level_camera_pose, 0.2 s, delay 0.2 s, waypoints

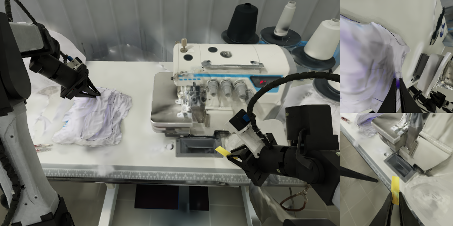R 146 463 273, -52 69 50, 70 1 71, 15. L -240 479 507, 55 82 17, 79 -58 22, 8. Camera 560, -1 75 66, 100 1 0
R537616318448569550570501571015 L440620377555582517579442522008

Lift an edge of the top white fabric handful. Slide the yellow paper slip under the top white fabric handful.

R523614321450565557576501565000 L440619377554582518580443521000
